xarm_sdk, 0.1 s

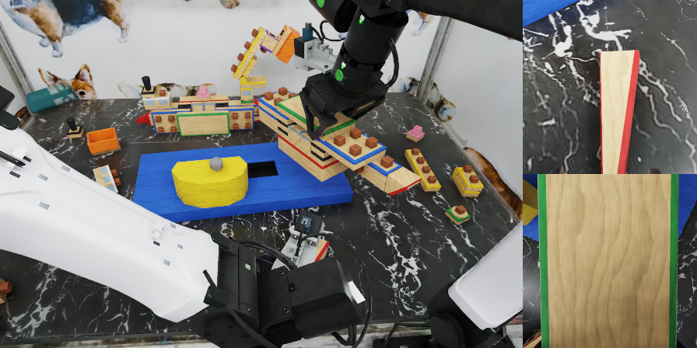R 282 -169 208, 27 13 -95, 49 -87 2, 64. L 113 -106 47, 67 -35 -65, -48 -88 -2, 48. Camera -158 -35 505, 74 -4 -67, -6 -100 0
right.set_servo_cartesian([282.0, -168.6, 208.3, 179.0, -17.5, 29.6])
right.set_gripper_position(586)
left.set_servo_cartesian([112.6, -105.7, 46.8, -178.6, -49.1, -29.8])
left.set_gripper_position(436)

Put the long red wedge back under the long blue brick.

right.set_servo_cartesian([281.8, -168.6, 208.1, 179.0, -17.5, 29.6])
right.set_gripper_position(216)
left.set_servo_cartesian([125.0, -117.5, 32.1, -177.9, -49.2, -33.9])
left.set_gripper_position(434)
